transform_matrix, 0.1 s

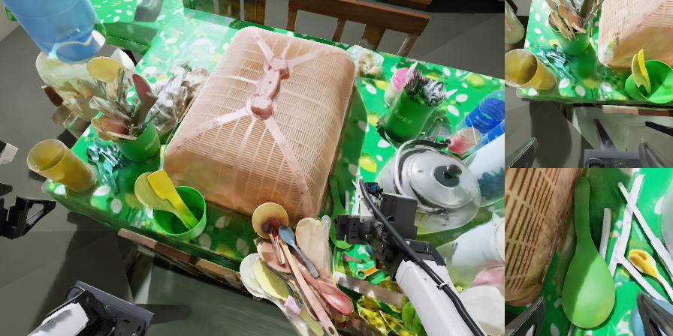R 429 -200 69, 45 23 -86, 33 -94 -8, 85. L 178 423 314, 56 -1 -83, 0 -100 1, 92. Camera 153 -18 768, 43 16 -89, 34 -94 0
right matrix: 0.833 0.327 0.447 0.429 0.247 -0.941 0.230 -0.200 0.496 -0.081 -0.865 0.069; gripper: 0.085
left matrix: 0.829 -0.002 0.560 0.178 0.003 -1.000 -0.007 0.423 0.560 0.008 -0.829 0.314; gripper: 0.092

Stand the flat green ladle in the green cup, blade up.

right matrix: 0.830 0.341 0.442 0.429 0.265 -0.937 0.226 -0.198 0.491 -0.070 -0.868 0.061
